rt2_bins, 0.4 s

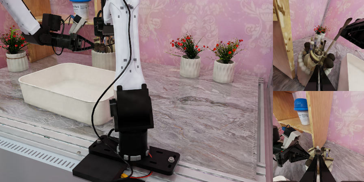R 459 23 215, 79 58 -18, 59 -80 -1, 6. L 468 96 132, 42 -89 -16, -84 -45 30, 4. Camera -438 -509 378, 84 38 -39, 41 -91 0

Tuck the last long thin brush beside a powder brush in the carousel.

0 128 128 115 128 129 128 255 128 128 128 128 128 128 242
